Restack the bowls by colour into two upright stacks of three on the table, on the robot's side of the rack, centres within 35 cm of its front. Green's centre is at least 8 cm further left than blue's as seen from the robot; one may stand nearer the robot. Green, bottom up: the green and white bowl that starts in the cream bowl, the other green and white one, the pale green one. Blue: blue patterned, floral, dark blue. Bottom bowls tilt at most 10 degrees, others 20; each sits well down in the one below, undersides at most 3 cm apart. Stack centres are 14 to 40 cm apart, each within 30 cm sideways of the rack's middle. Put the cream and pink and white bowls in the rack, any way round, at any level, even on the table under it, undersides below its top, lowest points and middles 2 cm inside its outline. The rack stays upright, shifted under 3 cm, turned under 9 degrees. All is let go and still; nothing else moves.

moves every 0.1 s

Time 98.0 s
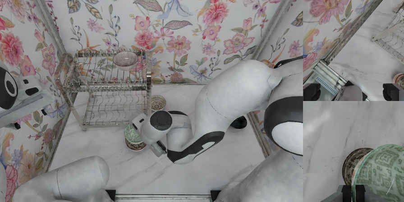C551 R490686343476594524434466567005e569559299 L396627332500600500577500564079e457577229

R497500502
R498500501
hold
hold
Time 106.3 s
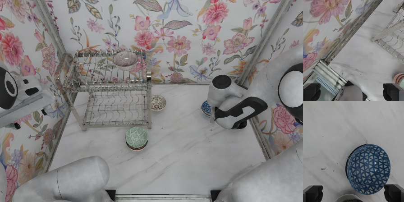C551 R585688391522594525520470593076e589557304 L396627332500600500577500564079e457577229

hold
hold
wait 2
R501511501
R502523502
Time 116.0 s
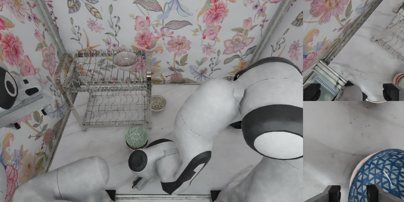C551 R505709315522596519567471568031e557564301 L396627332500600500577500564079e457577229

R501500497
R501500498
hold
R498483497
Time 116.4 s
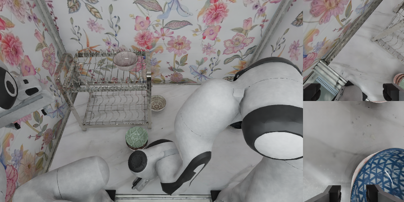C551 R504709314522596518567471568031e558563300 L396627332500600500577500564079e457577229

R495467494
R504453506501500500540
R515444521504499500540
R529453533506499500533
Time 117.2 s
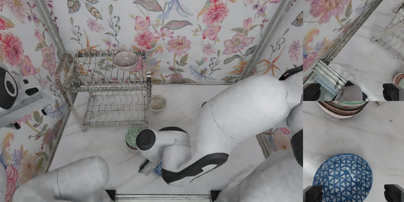C551 R513695326523596517567471568076e572557290 L396627332500600500577500564079e457577229

R534494527503500500500
R536494532504499500500
R530493526504499501500
R531493527504499501500
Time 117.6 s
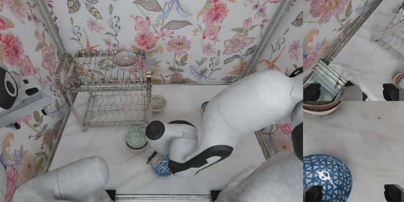C551 R521695334524596516568471567076e575556290 L396627332500600500577500564079e457577229

R533493529504498501500
R537493533505498500500
R530493525504498500500
R531493526504498500500
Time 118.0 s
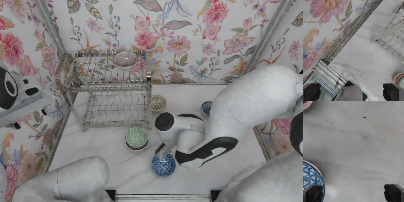C551 R529695343524595517568470567076e577556291 L396627332500600500577500564079e457577229

R531493527504498501500
R535492531504498501500
R529493524504498501500
R531493524504498500500
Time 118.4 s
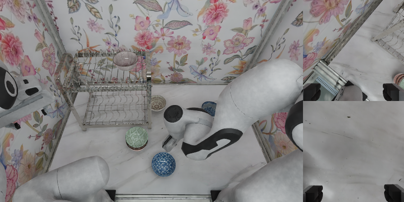C551 R537694352524595519568470567076e579556293 L396627332500600500577500564079e457577229

R531493525504498500500
R534493529503498500500
R528494523503499500500
R528494525503499500500
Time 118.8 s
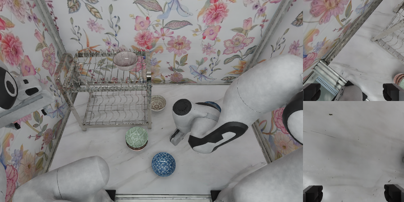C551 R546694360524595519568469567076e581556295 L396627332500600500577500564079e457577229

R528495528503498500500
R530495533503498500500
R524496528503498500500
R524497530
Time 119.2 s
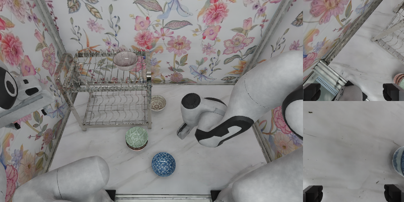C551 R555692367524595521568468566076e583556296 L396627332500600500577500564079e457577229

R524499531
R528501536
R522502530
R523504531501499499500
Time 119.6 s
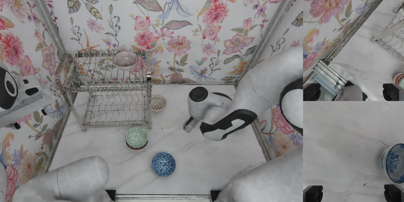C551 R562691375524595522568468566076e584556299 L396627332500600500577500564079e457577229

R524504533
R526503535
R522503531
R520503528502498499500
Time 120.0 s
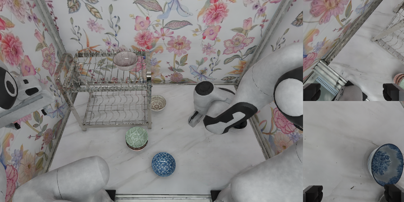C551 R570692384524595522568467566076e585558304 L396627332500600500577500564079e457577229

R517503524502498499500
R514502522
R513502520
R511501518
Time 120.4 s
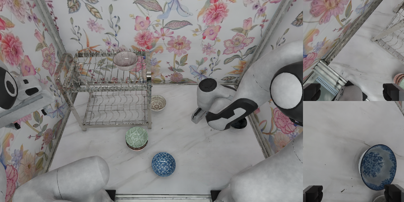C551 R574692389525594522568467565076e586559307 L396627332500600500577500564079e457577229

R509502515
R508502514
R507501513
R507501513
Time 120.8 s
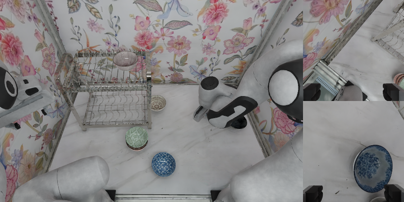C551 R577692391525594522568467566076e586559309 L396627332500600500577500564079e457577229

R507501513
R505501510
R504501508
R502501506
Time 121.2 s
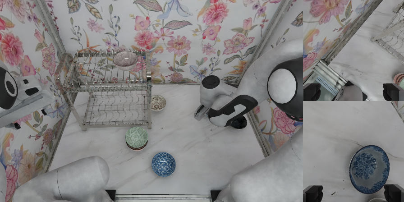C551 R578692393525594523567466566076e587559310 L396627332500600500577500564079e457577229

R501501505
R501501505
R500501505
R501501504
R500501503
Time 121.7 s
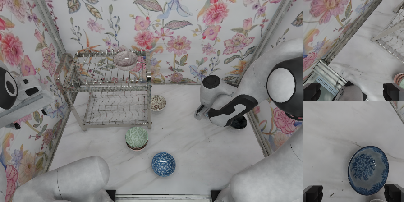C551 R579692394524594523567466566076e587560310 L396627332500600500577500564079e457577229

hold
hold
R498499500
R498499500
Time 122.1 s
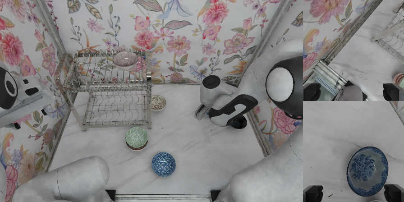C551 R579692395525594524566466567076e587560311 L396627332500600500577500564079e457577229

R498499499
hold
hold
hold
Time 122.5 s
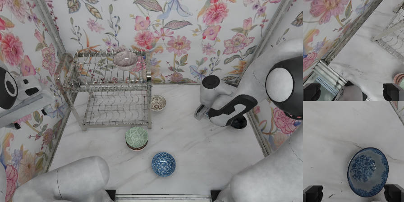C551 R578692395524594524566466567076e587560311 L396627332500600500577500564079e457577229

hold
hold
R502511501
R503522502
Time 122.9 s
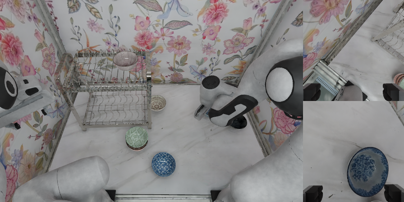C551 R579693394525594524566465566076e587560312 L396627332500600500577500564079e457577229

R504533504
R504541506500500501500
R503541508
R502538509
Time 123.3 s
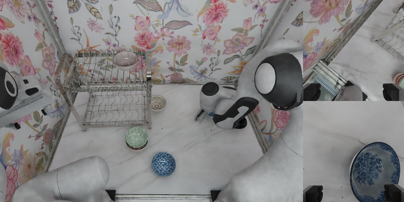C551 R581703394525594525567465566076e586564320 L396627332500600500577500564079e457577229

R500529509
R499520509
R498511507
R498505506
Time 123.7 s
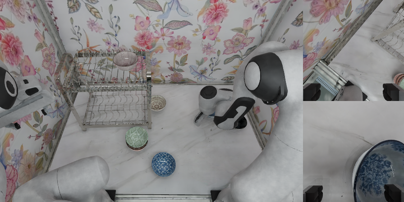C551 R581709395525594524567465566076e584568327 L396627332500600500577500564079e457577229

R498501504
R498500503
R498500503501500501460
R498500502501500501460
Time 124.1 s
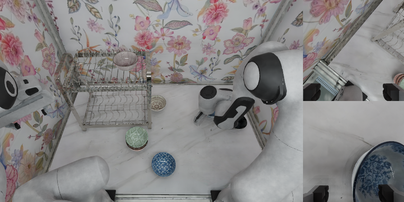C551 R581709396525594524567465566050e584568327 L396627332500600500577500564079e457577229

R498500502500500501460
R499501501500500500461
R499501501500500500482
R500501500500500500495
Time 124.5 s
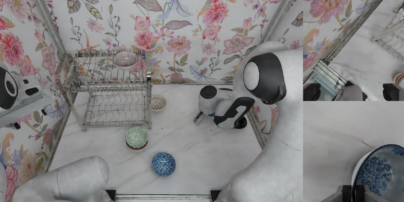C551 R581709396525594525567465566005e584568327 L396627332500600500577500564079e457577229

R500501501500500500495
R500501501500500500495
R500487500
R500472500
R490457489
R480442477
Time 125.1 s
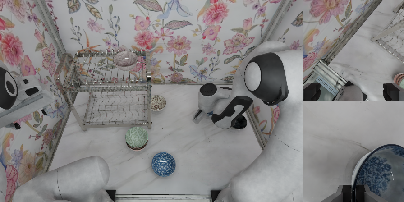C551 R578706398523594525568466565005e584567324 L396627332500600500577500564079e457577229

R474446462
R472455450
R473467444
R484478454
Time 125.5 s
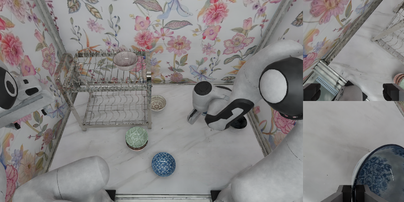C551 R568696389523594526566466566005e584561312 L396627332500600500577500564079e457577229

R484483457
R483485458
R478485455
R484485462
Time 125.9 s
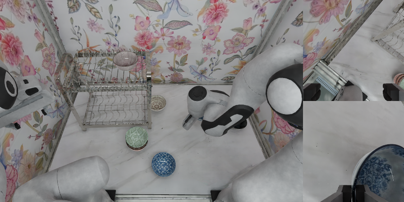C551 R560695380522594525566467567005e583558306 L396627332500600500577500564079e457577229

R483483461
R483482459
R480482455
R487484462
